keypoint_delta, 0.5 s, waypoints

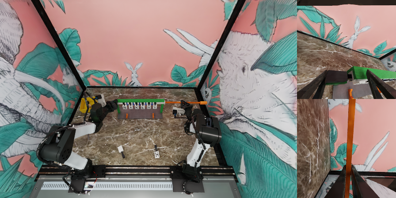R 270 738 572, -29 1 96, 0 -100 1, 13. L -267 722 553, 22 24 94, 87 -48 -8, 90. Camera 897, 1 78 63, 100 -1 0

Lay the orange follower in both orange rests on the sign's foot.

R500499500498496499499505499 L520498500507493498501499502
